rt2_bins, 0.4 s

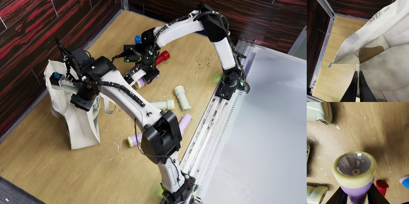R 345 -108 53, 7 -1 -100, 89 -45 7, 35. L 422 230 253, 49 19 -85, 25 -97 -7, 3. Camera -17 518 969, 25 -48 -84, -89 -46 0

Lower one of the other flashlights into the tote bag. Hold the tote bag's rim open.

0 136 130 167 126 106 149 255 127 128 128 128 128 128 255
